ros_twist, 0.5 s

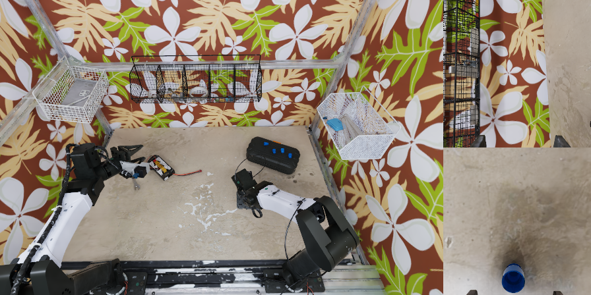R 285 -171 36, 38 -1 -92, -1 -100 1, 49. L 368 229 269, 76 -57 -31, -34 6 -94, 44. Camera -124 -64 874, 65 0 -76, -2 -100 -1

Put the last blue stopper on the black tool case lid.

right_twist: {linear: {x: 0.006, y: 0.003, z: -0.029}, angular: {x: 0.00, y: 0.01, z: 0.00}}
right_gripper: {position: 0.050}
left_twist: {linear: {x: 0.000, y: 0.000, z: 0.000}, angular: {x: 0.00, y: 0.00, z: 0.00}}
left_gripper: {position: 0.044}
